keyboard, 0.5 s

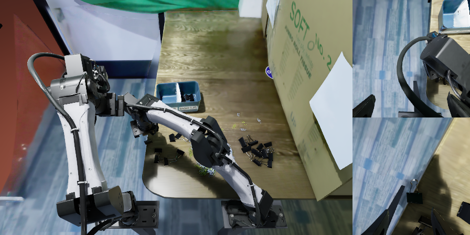R -154 789 472, -15 97 19, 92 7 39, 53. L -237 545 416, -3 88 48, 100 2 3, 92. Camera 866, -2 82 57, 100 2 0

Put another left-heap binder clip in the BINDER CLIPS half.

R> d2 f6 w1 l1
